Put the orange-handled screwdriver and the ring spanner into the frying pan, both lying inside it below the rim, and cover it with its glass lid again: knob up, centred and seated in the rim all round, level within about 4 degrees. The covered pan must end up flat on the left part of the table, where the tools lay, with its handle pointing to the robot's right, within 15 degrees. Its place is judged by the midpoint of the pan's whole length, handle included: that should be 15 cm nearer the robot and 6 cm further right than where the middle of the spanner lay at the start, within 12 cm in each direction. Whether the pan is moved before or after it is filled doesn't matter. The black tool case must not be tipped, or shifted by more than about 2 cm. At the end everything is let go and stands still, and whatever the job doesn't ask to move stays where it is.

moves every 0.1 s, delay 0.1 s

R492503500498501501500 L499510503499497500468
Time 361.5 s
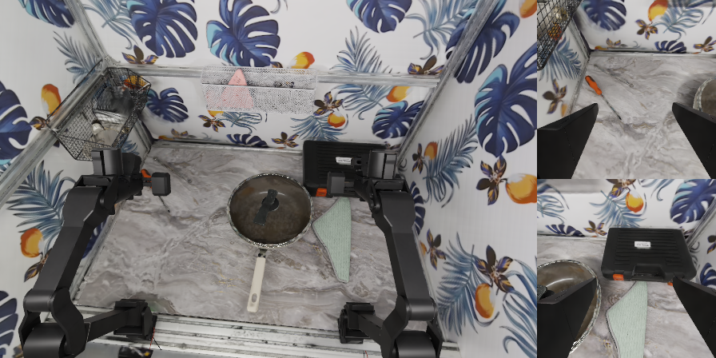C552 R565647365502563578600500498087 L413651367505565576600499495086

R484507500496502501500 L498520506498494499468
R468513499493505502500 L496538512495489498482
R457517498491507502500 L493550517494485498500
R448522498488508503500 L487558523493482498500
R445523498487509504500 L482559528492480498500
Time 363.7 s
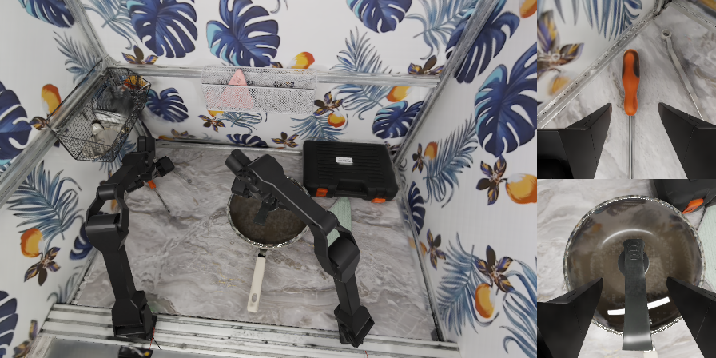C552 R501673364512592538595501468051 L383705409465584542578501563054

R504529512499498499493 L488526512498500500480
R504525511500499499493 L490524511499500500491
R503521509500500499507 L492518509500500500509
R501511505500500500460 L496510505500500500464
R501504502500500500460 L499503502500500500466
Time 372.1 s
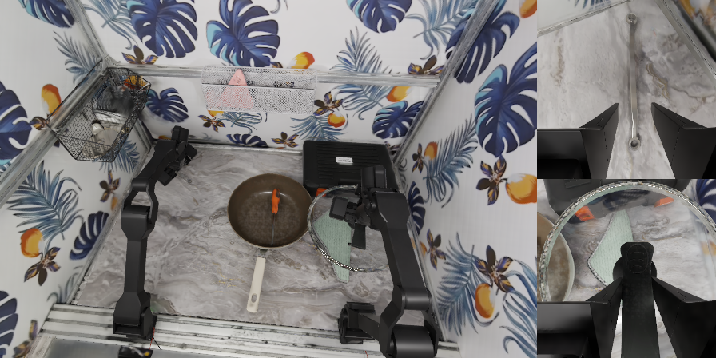C552 R571672345512592538595500469028 L406706422467586540558485580037

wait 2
L496508506501499499500
L492515512502498499500
L489520513502498499500
L489521512502498499500
L491518510
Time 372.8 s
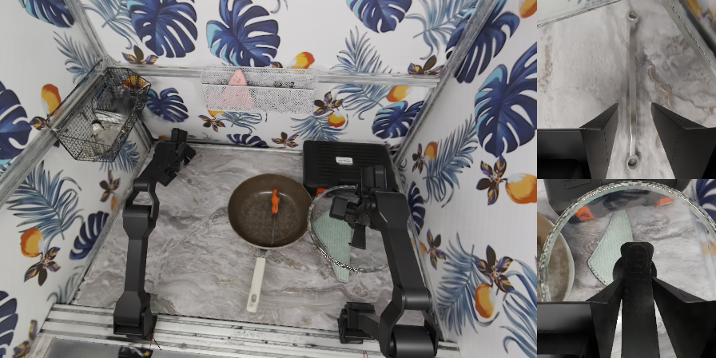C552 R571672345512592538595500469028 L403713427467585541555482581037

L493516509
L496508505500500500463
L498503502500500500463
L500502500500500500478
L500501500500500500493
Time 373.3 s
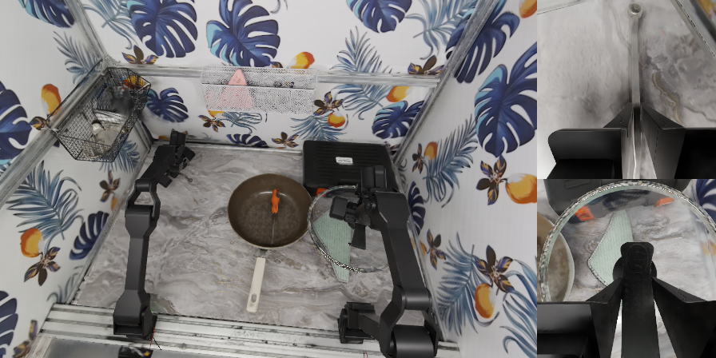C552 R571672345512592538595500469028 L401717429467585541555481582007

L500500500500500500493
L500501500500500500493
L500492496
L501484492
L512475485500505500493
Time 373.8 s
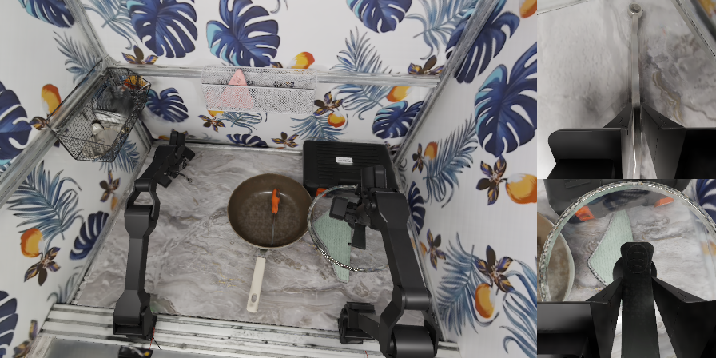C552 R571672344512592538595500469028 L401715428467585541555482582007

L524471480500509501493
L539473474499515501493
L549473472500519502493
L553474469500521502493
L554474469500521502493
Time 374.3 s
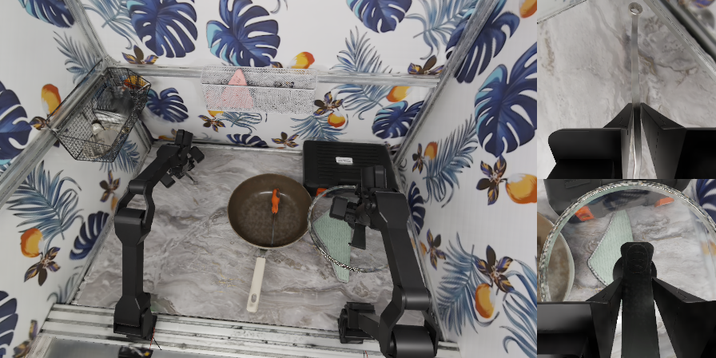C552 R571672344512592538595500469028 L420701415477585548574483565007

L553476468499520502493
L554477468499520501493
L555482467499519501493
L556486466500518501493
L556491465500517501493
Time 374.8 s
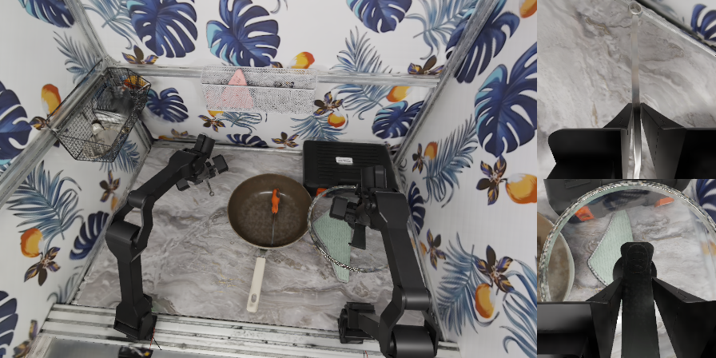C552 R571672344512592538595500469028 L447691398493585552592485536007

L556495464500516501493
L555498464500515501493
L556500463499515501493
L555500464500514501493
L555499465500514501493
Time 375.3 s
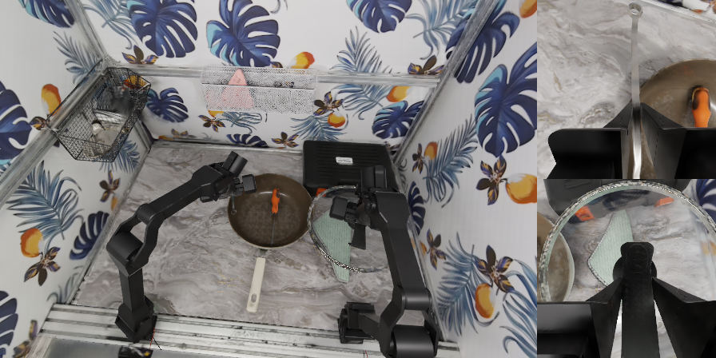C552 R571672344512592538595500469028 L475690379506586551599487510007

L553500466500513501493
L550499468500513501493
L537500476500509500493
L525499484500506500493
L511500494
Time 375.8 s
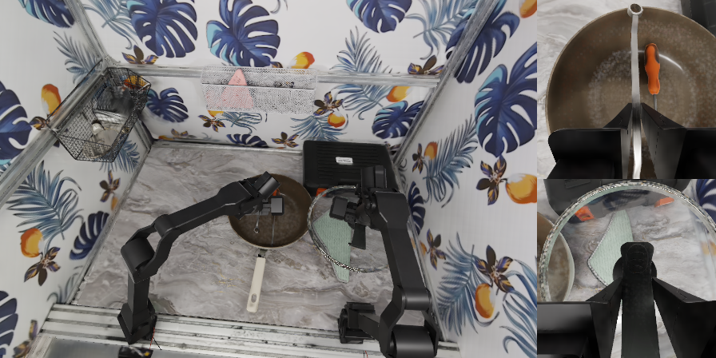C552 R571672344512592538595500469028 L496690365514586549599488492007

L503499498
hold
hold
hold
hold
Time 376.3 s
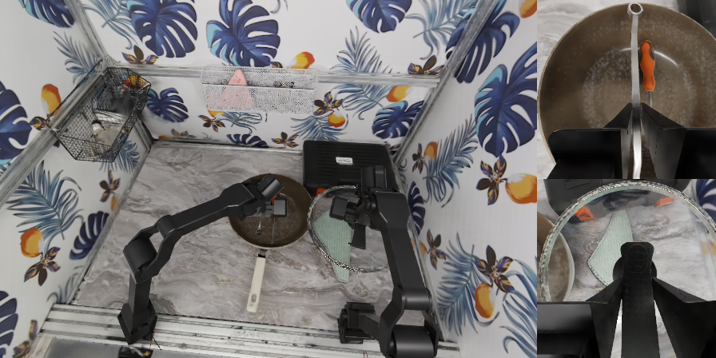C552 R571672345512592538595500469028 L496690364514586549599488491007

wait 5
L501510500
L500520501
L500529501
L500533501
L500529500
L500524500
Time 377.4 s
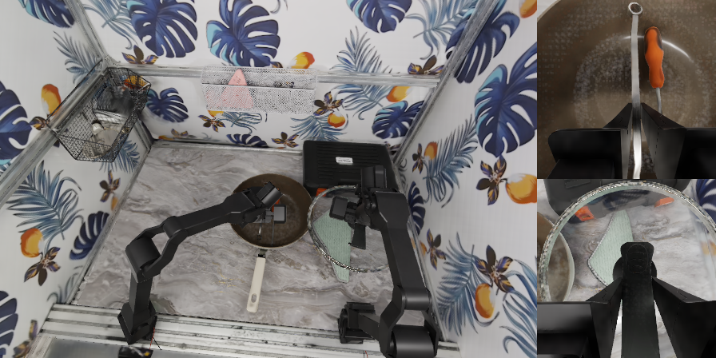C552 R571672344512592538595500469028 L496702364514586549599488491007

L501512500500500500517
L499505500500500500517
L500501500500500500516
hold
hold
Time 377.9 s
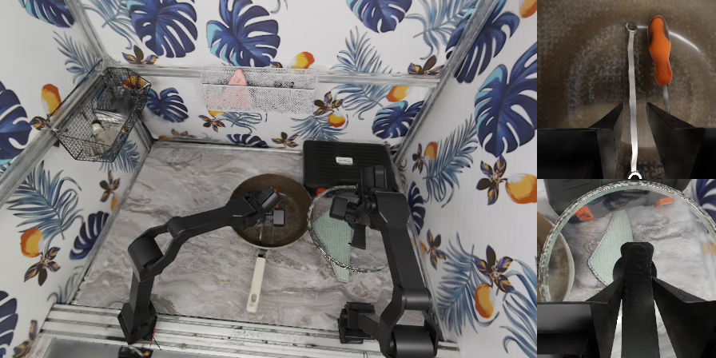C552 R571672344512592538595500469028 L496705364515586549599488491024

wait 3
L497492499
L494483498
R491500503 L483469494500501501535
R482501505 L474460490500501501535
R464501511 L459462485500502502523
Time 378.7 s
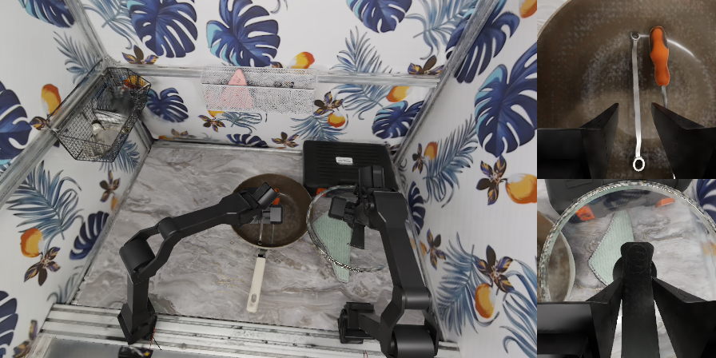C552 R568672345512592538595500470028 L491694363514586550599489491058

R451500515500500501490 L450469482500503502500
R441501518 L445475480500504503500
R438501519500500502490 L444476480500504503500
R437502519 L444478479500504503500
R436502519 L443478480500504503500
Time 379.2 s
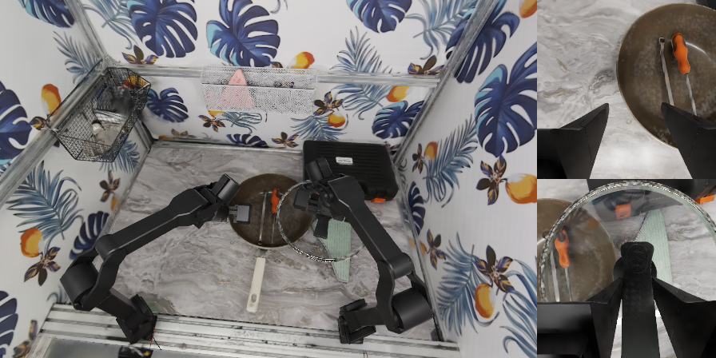C552 R540673355512592537595500470028 L464679354514586549599493485060

R437502519501500501490 L443480479500504503500
R437502519 L442481479500504503500
R441502518 L442482479500504503500
R443503517500500501490 L443483478500504503500
R458503512 L447484479500504503500
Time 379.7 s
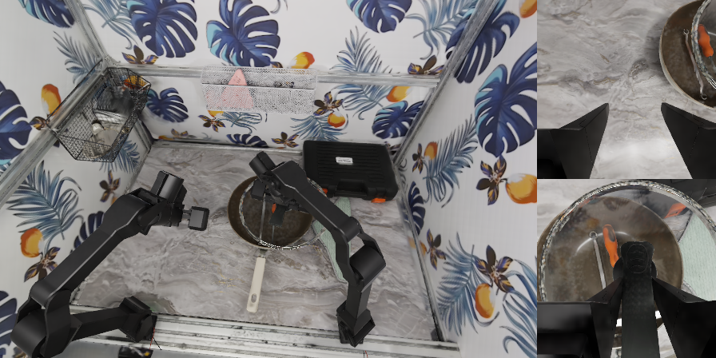C552 R507675365511592538595500470028 L432668344513586549598498478060

R472502508 L449486481500504503500
R488500504 L463489486500503502500
R497499502 L475492491
L489496496
L496498499
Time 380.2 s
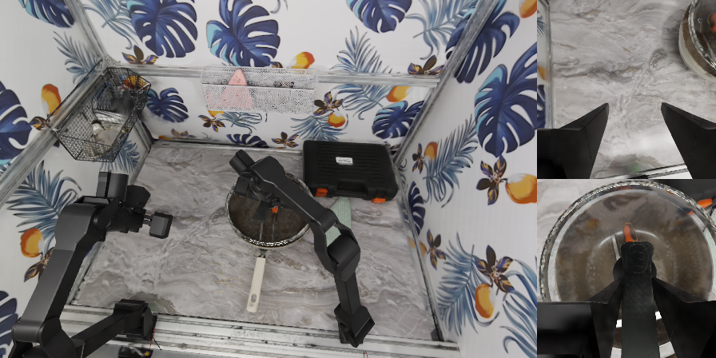C552 R502676367512592538595500470028 L417664339513587548597499475060

hold
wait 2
R501505500497501501490
R501511500494501503490
R501511501495500503490
R501508500497500501490
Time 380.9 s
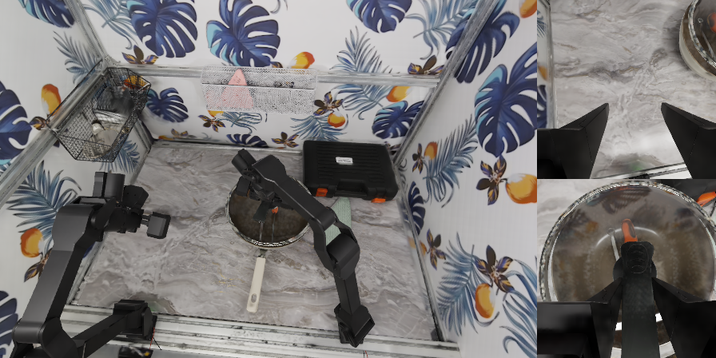C552 R503679367509594533595501468028 L417664339513587548597499475060

R500504501
R499502502
R501501505
R502501507
R502504507501500500490
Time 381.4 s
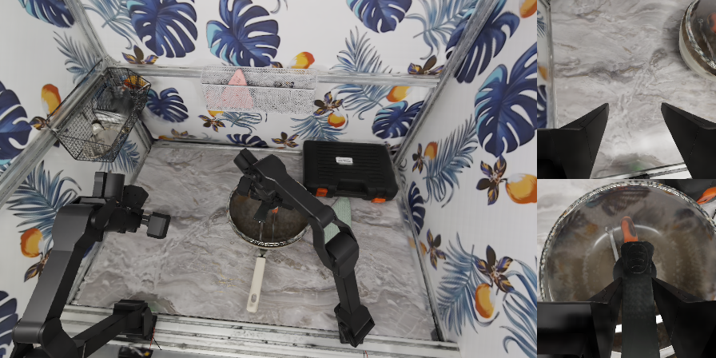C552 R504680369510594532595501468028 L417664339513587548597499475060

R500509504502500500490
R500509501503499499490
R500506501504499499490
R500507500503500499490
R500508500503501499490
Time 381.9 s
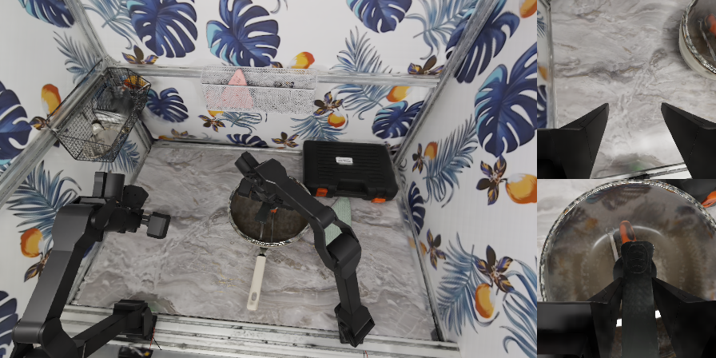C552 R503683369510592537595502470028 L417664339513587548597499475060

R501505500
R501503500
R501503500
R500503500
R500503500
R501503500
R500503500
R501503500
hold
R500502500499500499533 L509501497498500500510
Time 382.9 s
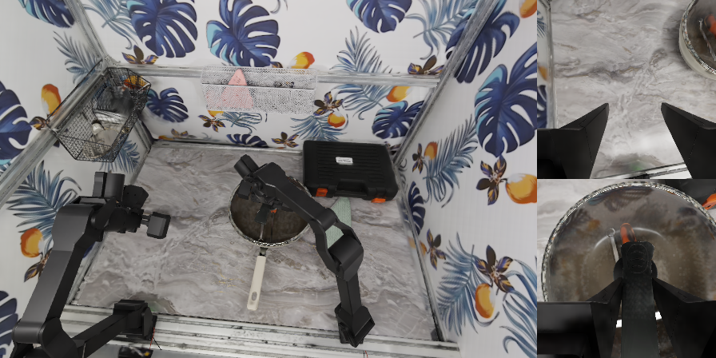C552 R503684370510591539595502470028 L417664339513587548597499475060

R500502500499500499533 L517502495496500500510
R500493497500500500531 L534505489492499500506
R498486492500499500510 L547506486489499500500
R501472485 L557508483487498499500
R506463479500498500500 L559508482487497499500
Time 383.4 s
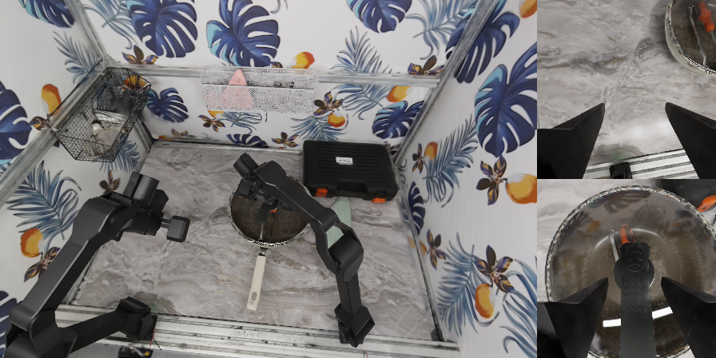C552 R504679368511591539595502469060 L436666333513593535597496476070

R523466478501495499500 L561511481487498500500
R538475480502492498500 L560513482487498500500
R551485482502490497500 L560517482488499500500
R557488483503489498500 L559520482488499500500
R560489483503489498500 L559523482489499500500
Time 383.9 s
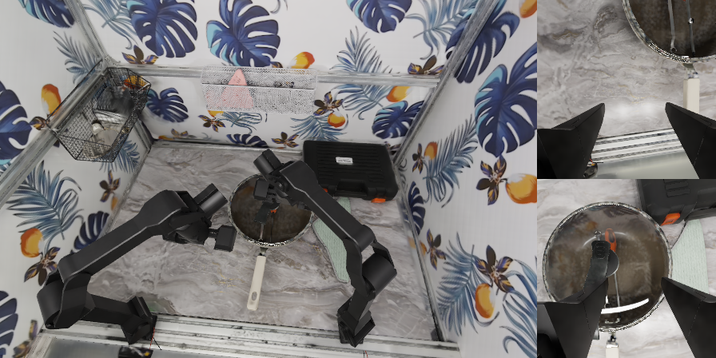C552 R523666358507590544598501481060 L466673323510598515598493480070

R559490483503488497500 L558523483491498499500
R555491484503489497500 L555523484491498499500
R552491486503490498500 L552522485492499500500
R537493489502492499500 L537516489494499500500
R525496492501494499500 L526511492496500500500
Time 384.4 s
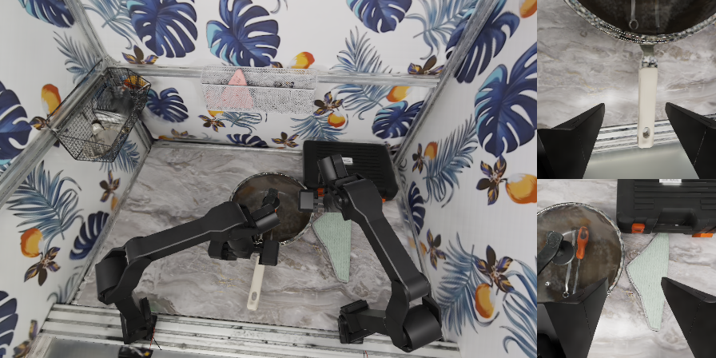C552 R549660350501587549600500499060 L491685314510600501598491484070

R509499496500497500500 L511505497
R503500498 L504502499
hold
hold
hold
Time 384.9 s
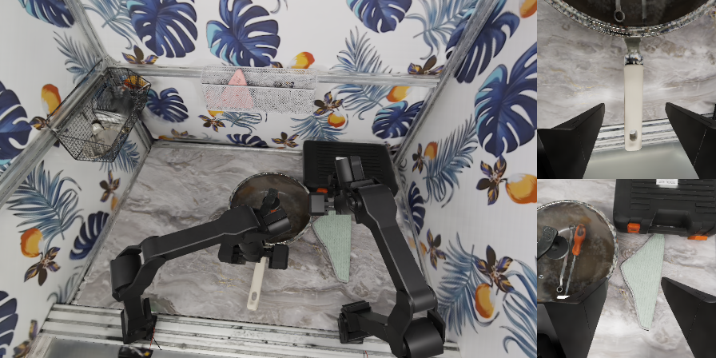C552 R551660349500587549600500501060 L494686314510600499598490484070

L501509501500500500486
L502519501500500500486
L503528500500500500495
L504533500500500500506
L503529499
L502523499
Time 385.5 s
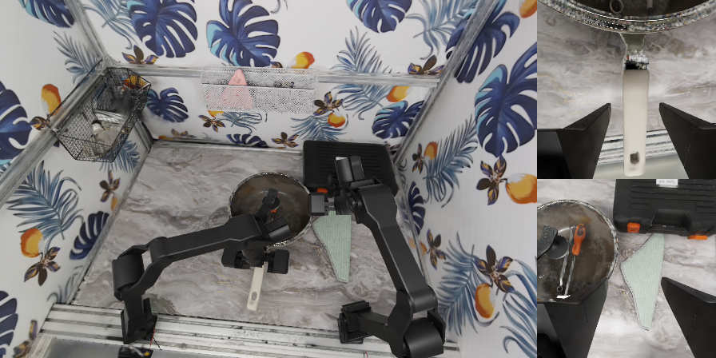C552 R551660349500587549600500501060 L495698314510600499598490484055

L502512499500500500460
L500504500500500500460
L500500500500500500460
L500500500500500500474
L501500499500501500474
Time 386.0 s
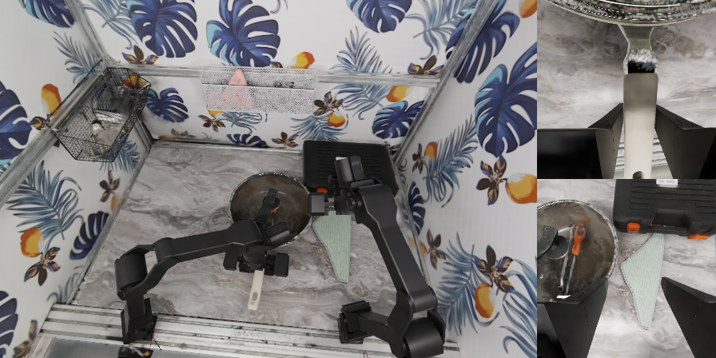C552 R551660349500587549600500501060 L495701314510600499598490484026

L500500500500500500474
L502495500500497500490
L503492501500494500490
L506494503500488500490
L507496505500483499490
L508497510499477499490
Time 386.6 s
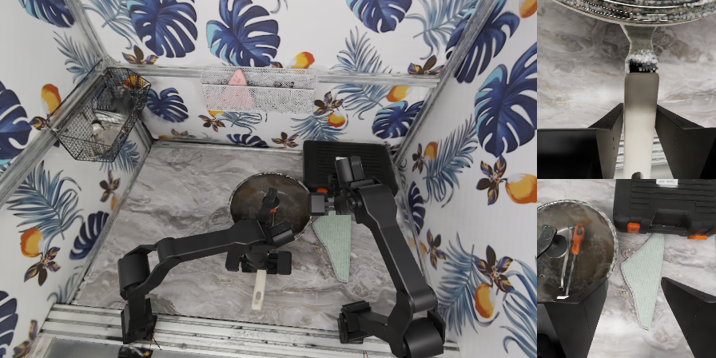C552 R551660349500587549600500501060 L499700314510599500599490500026

L508497514499473499490
L507497521500471499490
L504498526500471500490
L500498532499471499490
L498497535500472499490
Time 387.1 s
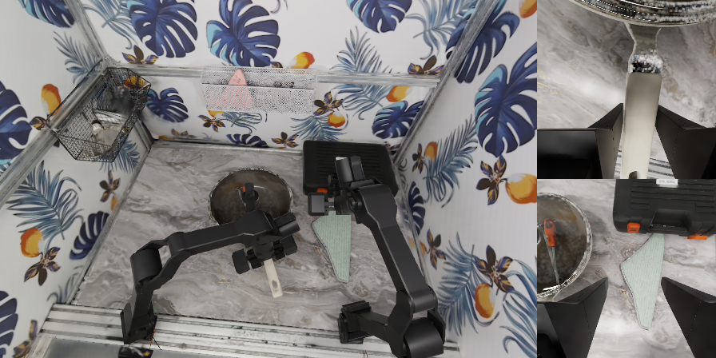C552 R551660349500587549600500501060 L502700324509600503590491542026

L493497539500472499490
L489498543500473499490
L484498543500476499490
L482497542500478499490
L480497540500479499490
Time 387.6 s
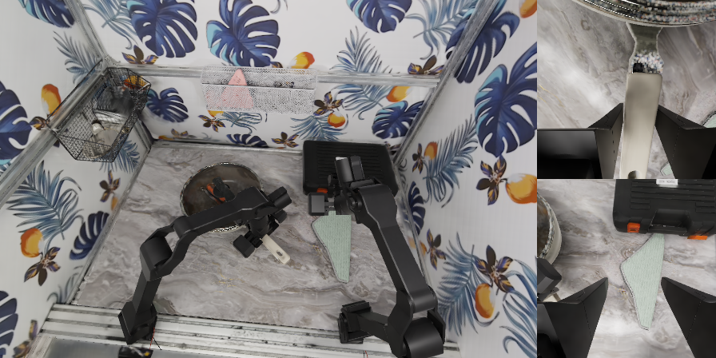C552 R551660349500587549600500501060 L496700346507600506561491579026

L479497539500480500490
L476497539500482500490
L474498538500483499490
L472498537500484499490
L471498535500484499490
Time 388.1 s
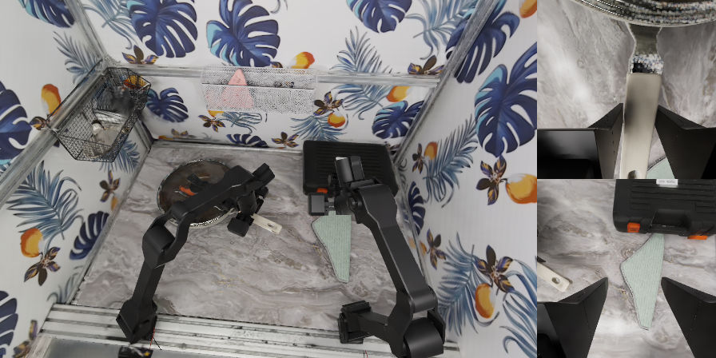C552 R551660349500587549600500501060 L484700365505600507535491593026

L470498534501485499490
L470498533501486500490
L468497533500487500490
L467497532500487499490
L469498528501488499490
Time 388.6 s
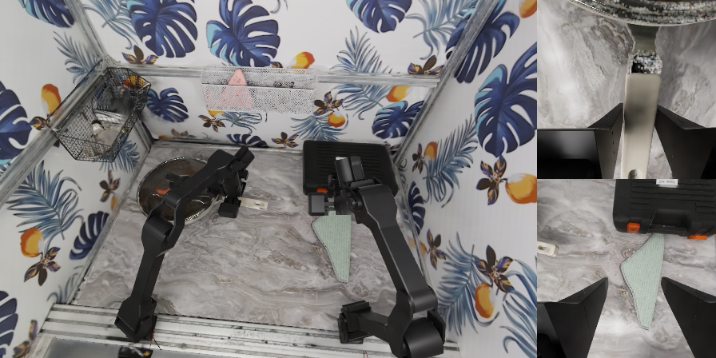C552 R551660349500587549600500501060 L471700380505600508515492599026

L471498525501490500490
L479501518500493500490
L485503512501495500490
L493502505501498500530
L498500501500499500530
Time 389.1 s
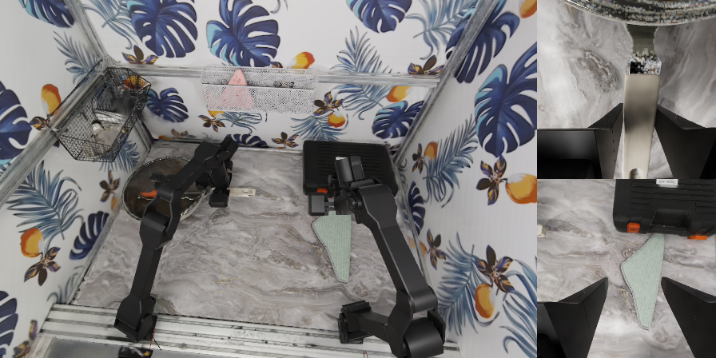C552 R551660349500587549600500501060 L462701388504599509504491599027

L498500501500499500528
L499500500500500500508
hold
hold
hold
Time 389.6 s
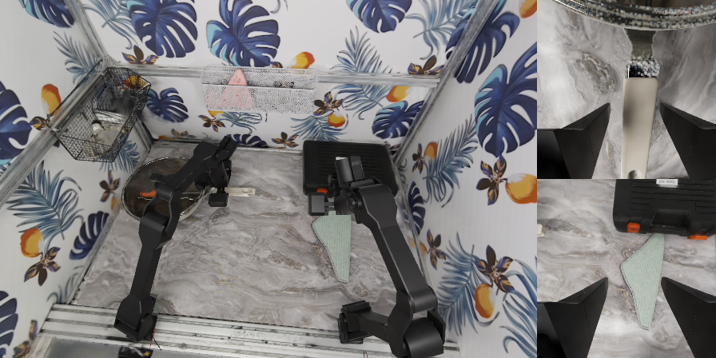C552 R551660349500587549600500501060 L462701388504600509503491600057

hold
L500490498502500499500
L499479497504500498500
L501462492507500497500
L503450489508500496500
L504457489507500497500
L505469491505500498500
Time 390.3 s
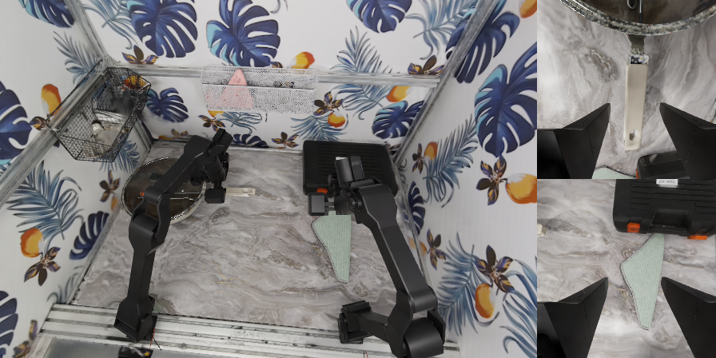C552 R551660349500587549600500501060 L463683385509598519502480598057

L503487495
L500495499
hold
hold
hold
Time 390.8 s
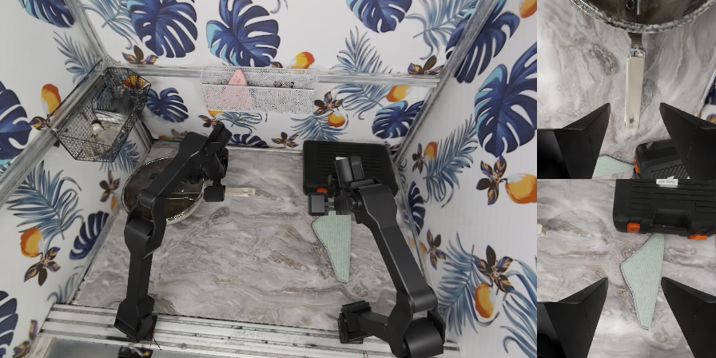C552 R551660349500587549600500501060 L463680383510597521502478598057

hold
hold
hold
hold
hold
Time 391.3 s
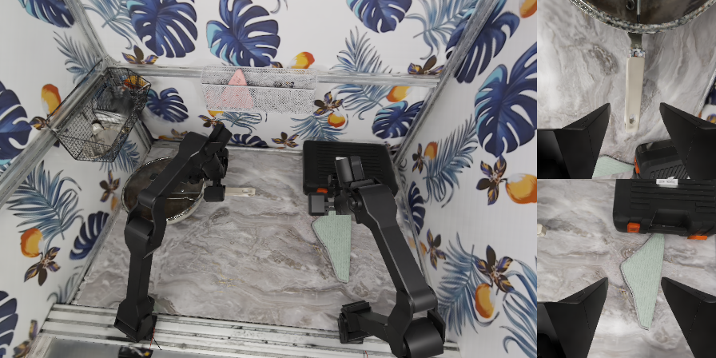C552 R551660349500587549600500501060 L463680384510597521502478598057

hold
hold
hold
hold
hold
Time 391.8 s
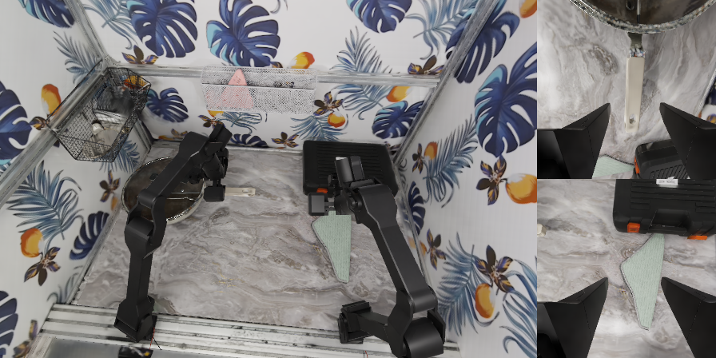C552 R551660349500587549600500501060 L463680384510597521502478598057

done
